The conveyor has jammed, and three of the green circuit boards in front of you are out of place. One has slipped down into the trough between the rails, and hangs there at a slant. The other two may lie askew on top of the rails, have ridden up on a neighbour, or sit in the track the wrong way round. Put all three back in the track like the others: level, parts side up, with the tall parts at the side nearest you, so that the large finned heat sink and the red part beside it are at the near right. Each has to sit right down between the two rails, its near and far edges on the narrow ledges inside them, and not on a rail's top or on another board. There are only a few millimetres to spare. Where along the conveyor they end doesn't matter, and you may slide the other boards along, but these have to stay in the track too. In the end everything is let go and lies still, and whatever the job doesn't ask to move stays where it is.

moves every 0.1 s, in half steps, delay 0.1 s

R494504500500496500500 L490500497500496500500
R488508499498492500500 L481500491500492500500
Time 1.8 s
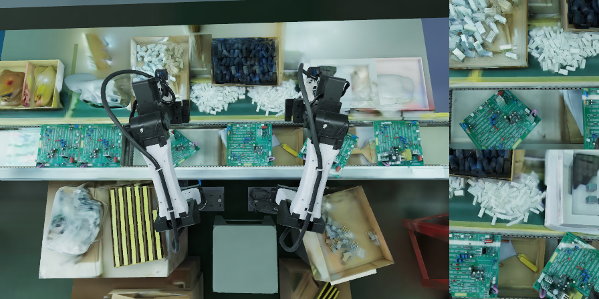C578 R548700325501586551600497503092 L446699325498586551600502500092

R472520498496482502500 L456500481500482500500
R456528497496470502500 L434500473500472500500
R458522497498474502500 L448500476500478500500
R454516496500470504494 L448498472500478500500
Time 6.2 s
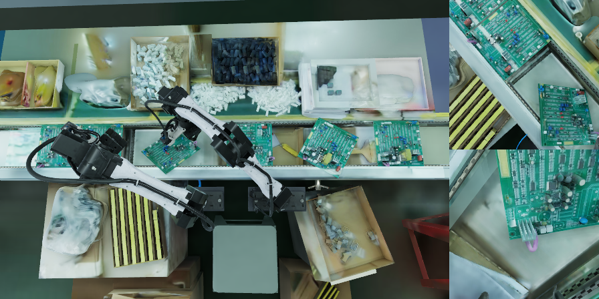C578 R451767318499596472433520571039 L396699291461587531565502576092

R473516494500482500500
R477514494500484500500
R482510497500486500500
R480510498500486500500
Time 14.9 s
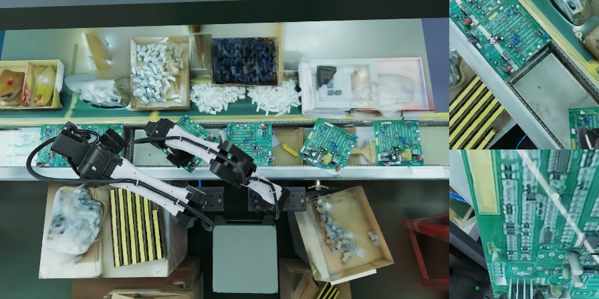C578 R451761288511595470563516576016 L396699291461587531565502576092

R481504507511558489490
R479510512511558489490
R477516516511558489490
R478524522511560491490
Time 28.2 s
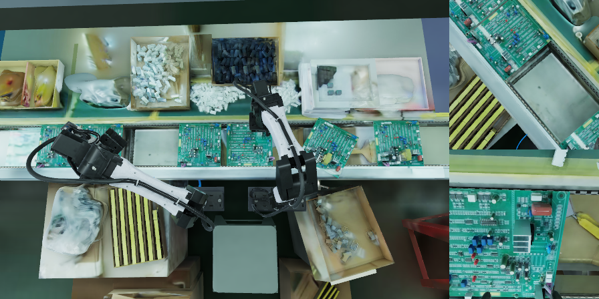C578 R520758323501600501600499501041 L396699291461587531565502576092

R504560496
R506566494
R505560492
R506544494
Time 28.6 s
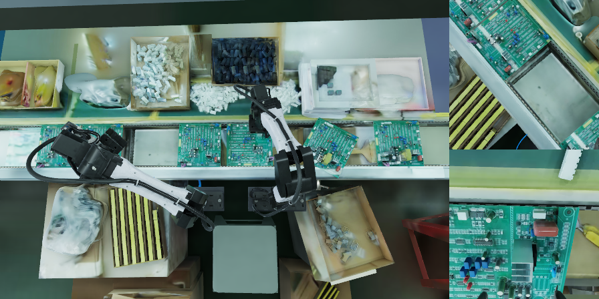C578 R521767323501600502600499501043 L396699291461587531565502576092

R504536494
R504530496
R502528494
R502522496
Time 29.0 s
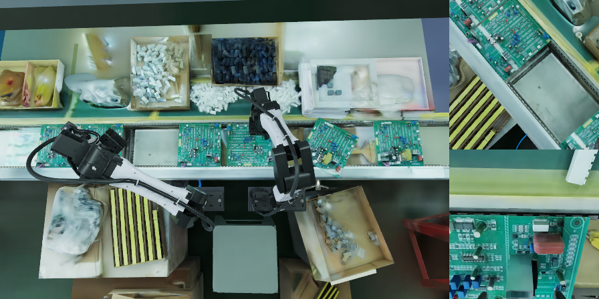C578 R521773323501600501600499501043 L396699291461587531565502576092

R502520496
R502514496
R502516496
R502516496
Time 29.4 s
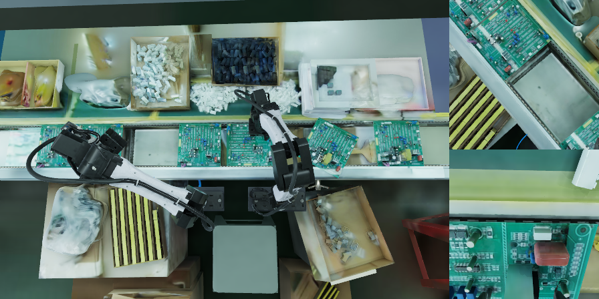C578 R521776323501600501600499501043 L396699291461587531565502576092

R502518496
R502512494
R502506496
R502502496
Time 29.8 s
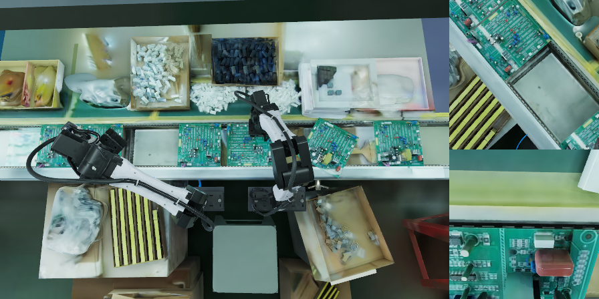C578 R521778323501600501600499501043 L396699291461587531565502576092

hold
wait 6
R500500500500500500460
R500500500500500500460
R500500500500500500479
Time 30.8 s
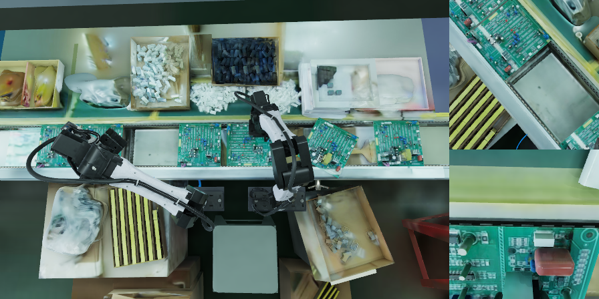C578 R521778323501600500600499501022 L396699291461587531565502576092

R500500500500500500478
R500500500500500500478
R500494500
R500488500
R502476500500504500490
R502464500502508500490
R508454497504522500490
R508448505508536501490
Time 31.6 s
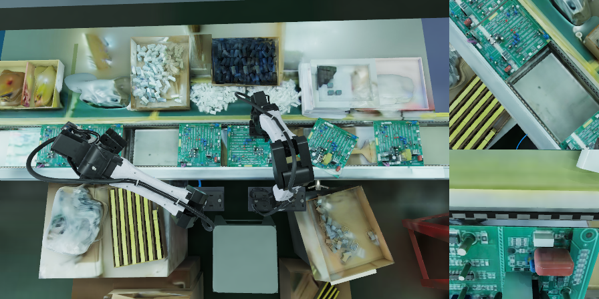C578 R522777321503600498600497499023 L396699291461587531565502576092

R512444499508550503490
R509448489506558504490
R506454496510562505490
R505460492510564505490
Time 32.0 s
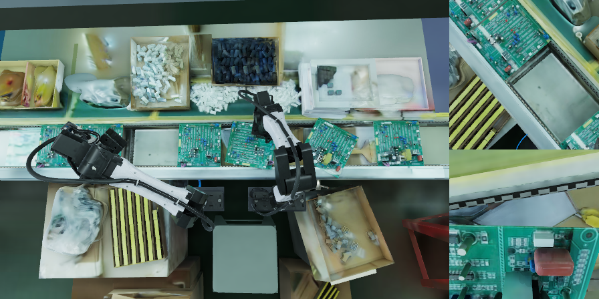C578 R525772319504600498597496476023 L396699291461587531565502576092

R507470485508564505490
R504476480506564506490
R502480480508564505490
R502480480508564505490
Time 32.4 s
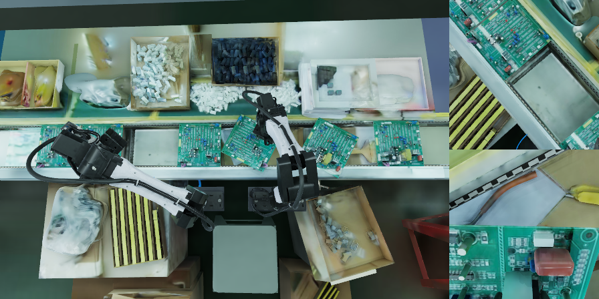C578 R527771316504600499586496449023 L396699291461587531565502576092

R500482480508564505490
R499484482508564505490
R495488482509564507490
R493490483509564507490
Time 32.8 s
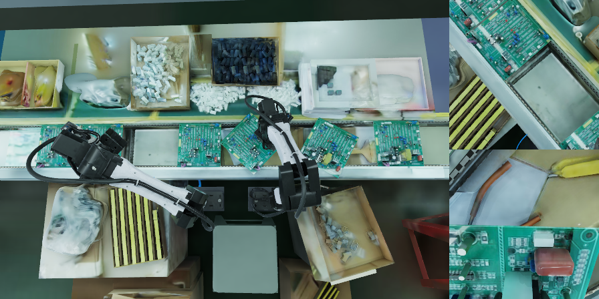C578 R528771312504600499570497429023 L396699291461587531565502576092

R489490485511564507490
R485490489511564507490
R481490491511564509490
R479492490511562509490
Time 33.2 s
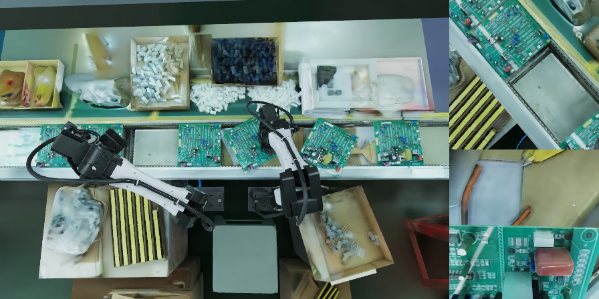C578 R528772308503600500542498409023 L396699291461587531565502576092

R475492490511562509490
R473494490511562509490
R475496494511554507490
R477498494509546507490
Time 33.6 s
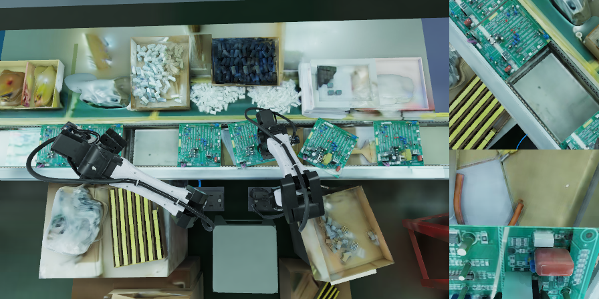C578 R526773305503600501515501401023 L396699291461587531565502576092

R482502497509532507490
R486504499506520506490
R488498501506512506490
R488498499504506506490
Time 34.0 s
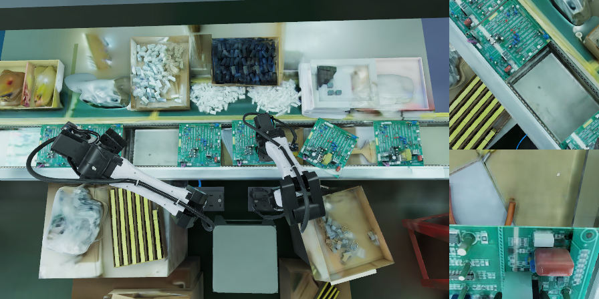C578 R526775303503600502502502400023 L396699291461587531565502576092

R486500497504504506490
R486500497504502506490
R486498497
R488496495502500504490
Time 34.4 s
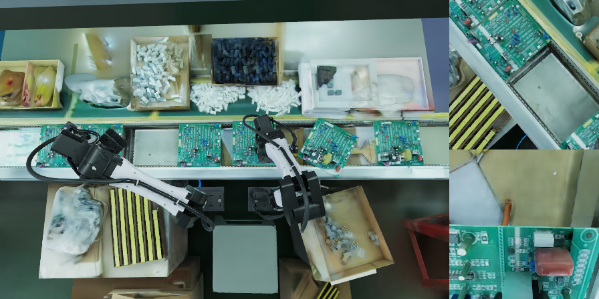C578 R525777303502600502501502400023 L396699291461587531565502576092

R490494495
R490494497
R490494497
R490494497
R490494497
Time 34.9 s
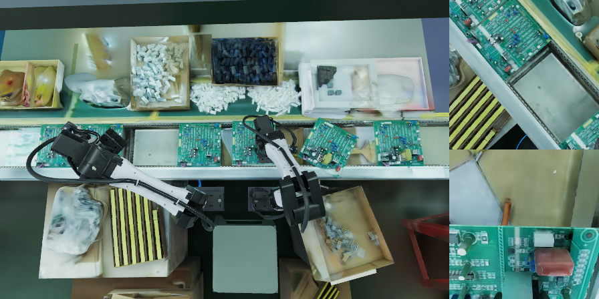C578 R525777302502600502500502400023 L396699291461587531565502576092

R492494499
R494494502
R496494502
R496496502
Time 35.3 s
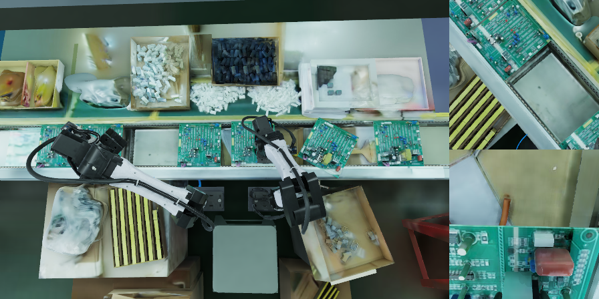C578 R524777302501600503501503400023 L396699291461587531565502576092

R498496502
hold
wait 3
R498502494
R497504486
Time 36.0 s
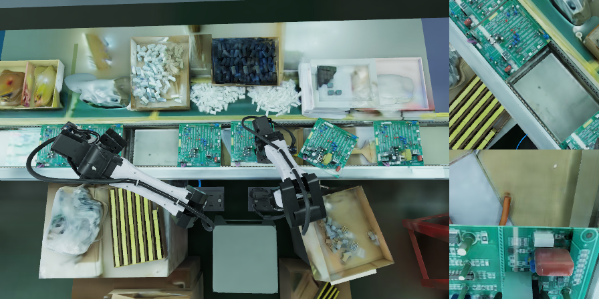C578 R524776302500600503501503400023 L396699291461587531565502576092

R498506480
R500506476
R500506480
R502508478
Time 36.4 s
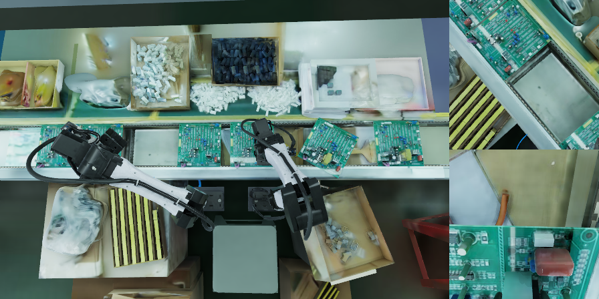C578 R523776301500600506501506400023 L396699291461587531565502576092

R504510476492500499490
R504512474490500499490
R504514474488500499490
R504516472486500499490
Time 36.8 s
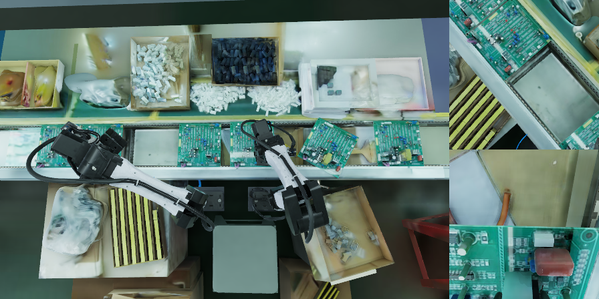C578 R523776301500600507501507400023 L396699291461587531565502576092

R504518472484500499490
R504520472482500499490
R504524472482500499490
R504526474480500500490
R504524476482500499490
R502522478482500499490
R502518480484500499522
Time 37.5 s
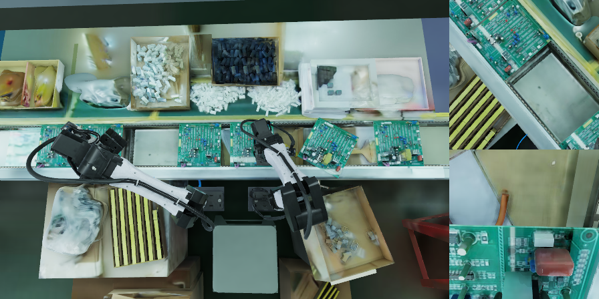C578 R523777301500600505501505400023 L396699291461587531565502576092

R503516482484500499522
R503514484486500501518
R504508498492500499500
R506504502
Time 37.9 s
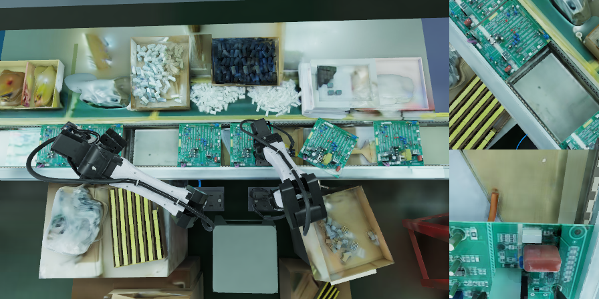C578 R523778299500600501501501400044 L396699291461587531565502576092

R506500506496500498500
R506484506
R504470506
R503424512
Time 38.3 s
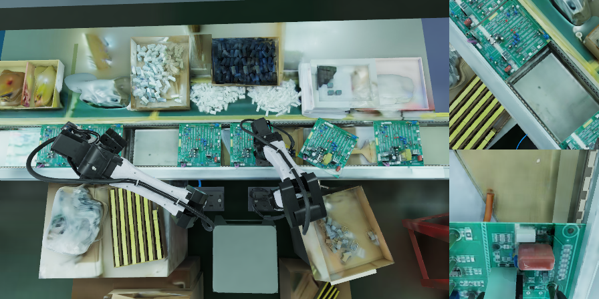C578 R523776298500600497501497400044 L396699291461587531565502576092

R503386514
R501386516
R500408522508500501500
R501450518
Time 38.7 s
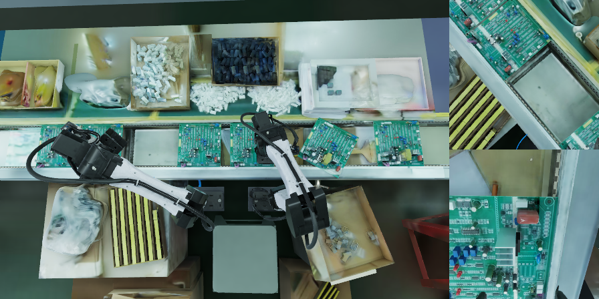C578 R523758298500600497501497400044 L396699291461587531565502576092

R501478516
R503494510
R505496508
R505496508
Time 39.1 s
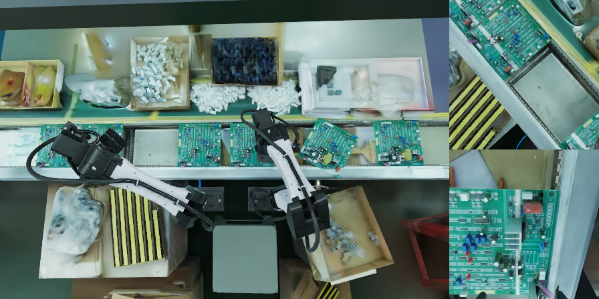C578 R523756299500600498501498400044 L396699291461587531565502576092

R505496508
R503496508
R502500506
R502502504
R504504502
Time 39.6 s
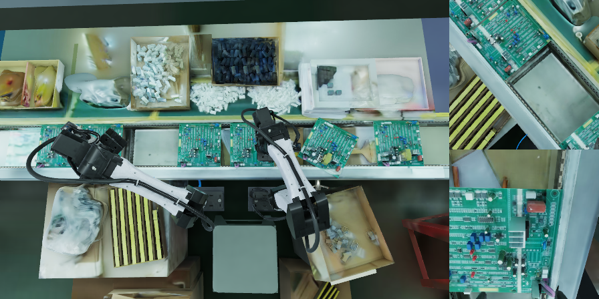C578 R523755300499600499501499400044 L396699291461587531565502576092

R502502502
hold
hold
hold
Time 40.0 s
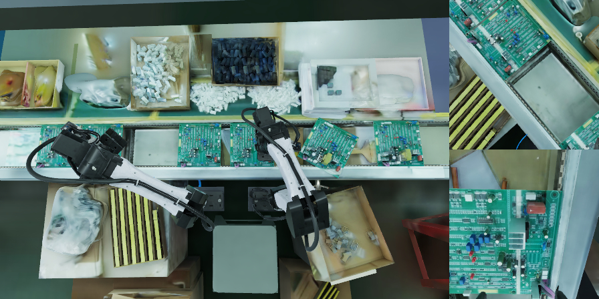C578 R523755300500600498501498400044 L396699291461587531565502576092

hold
R514500499500502500500
R526498498500506500500
R552498494500512500500
R571496491502514500500
R567496489502512500500
